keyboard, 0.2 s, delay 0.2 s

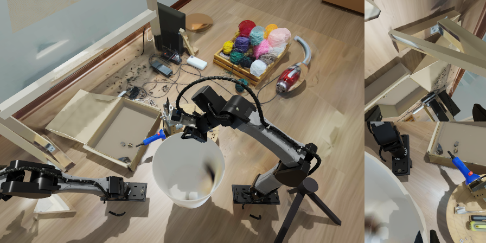R 2 640 316, -64 76 -5, 8 13 99, 8. L -701 783 206, -6 77 64, -62 -53 57, 93. Camera 1076, -1 86 51, 100 1 0

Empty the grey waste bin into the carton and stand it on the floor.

R> d3 f40 s2 x8
